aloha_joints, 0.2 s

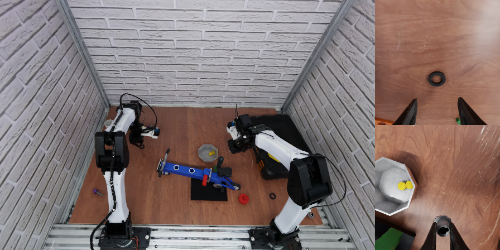R joints 18 101 76 -45 -3 0, 380 -172 92, 30 16 -94, 33 -94 -5, 16. L joints 1 129 111 -71 0 86, 438 315 55, -1 1 -100, -100 -9 1, 50. Camera -115 66 891, 63 -1 -78, 1 -100 2
[0.025, 2.255, 1.930, -1.247, -0.005, 1.502, 0.53, 0.316, 1.769, 1.327, -0.780, -0.060, -0.008, 0.17]

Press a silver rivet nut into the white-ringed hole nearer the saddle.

[0.025, 2.255, 1.930, -1.247, -0.005, 1.502, 0.53, 0.331, 1.985, 1.648, -0.973, -0.271, -0.256, 0.00]
